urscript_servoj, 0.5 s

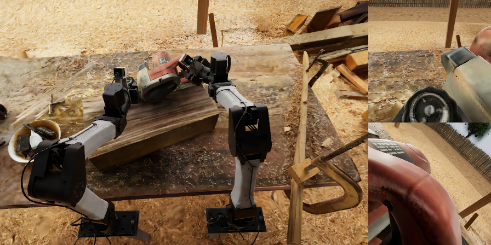R joints 6 116 86 14 -34 -41, 570 -73 228, 73 64 -22, 65 -56 52, 58. L joints -10 92 52 26 -8 -2, 488 167 214, 97 -3 -23, -3 -100 -1, 50. Camera -101 -49 826, 54 -1 -84, -3 -100 -1
servoj([0.1109, 2.0234, 1.4951, 0.2512, -0.5915, -0.7223]) # right
rq_move(100) # right
servoj([-0.1798, 1.6128, 0.9121, 0.4593, -0.1436, -0.0321]) # left
rq_move(120) # left

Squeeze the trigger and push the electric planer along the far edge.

servoj([0.1931, 2.0342, 1.4770, 0.2441, -0.5632, -0.7015]) # right
rq_move(113) # right
servoj([-0.0959, 1.5989, 0.8801, 0.4637, -0.1748, -0.0072]) # left
rq_move(150) # left
